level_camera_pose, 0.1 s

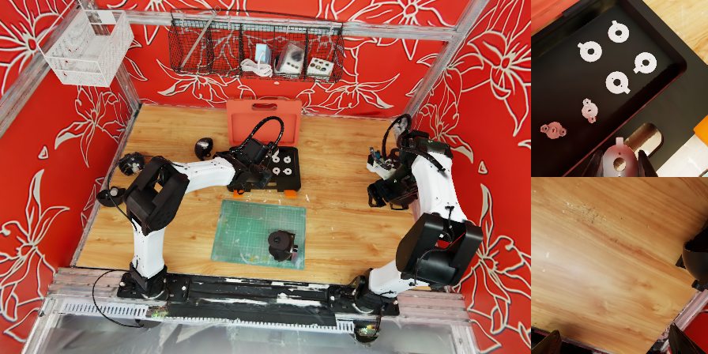R 369 736 396, -3 100 5, 92 1 39, 78. L 16 832 535, 37 81 44, 77 -1 -64, 25. Camera 897, 2 84 54, 100 -2 0
R592684349497600505592501539078 L504708384537581544577499436025

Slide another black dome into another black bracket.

R608682354499600498599501516078 L509697367558576530546500411022
